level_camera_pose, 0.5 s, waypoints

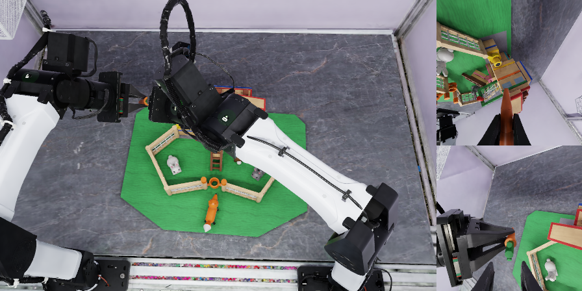R -137 593 343, -60 62 51, 78 59 20, 29. L -185 647 372, 58 75 31, 6 -42 90, 14. Camera 863, -2 93 38, 100 2 0
R466648336440562551578559520029 L454662343558575531506458590014

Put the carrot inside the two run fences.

R462653339442564551580557519030 L454662343558575531506458590000
